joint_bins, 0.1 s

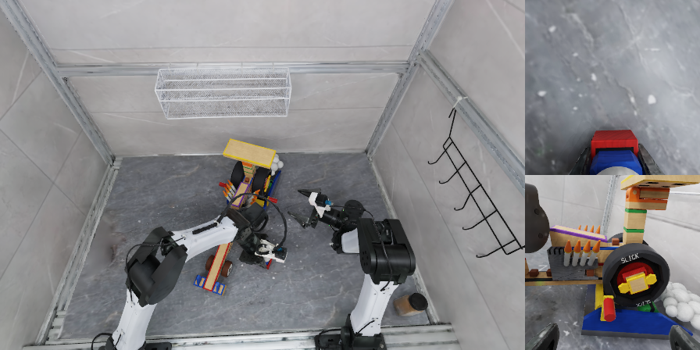R joints -4 114 40 78 -67 -9, 406 -181 145, 47 89 2, 86 -46 21, 82. L joints -46 125 90 -44 28 66, 255 -73 24, -22 -46 -86, -91 41 2, 31. Camera -67 -30 912, 61 -4 -79, -5 -100 2

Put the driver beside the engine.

128 128 128 128 128 128 232 128 123 135 115 128 127 65
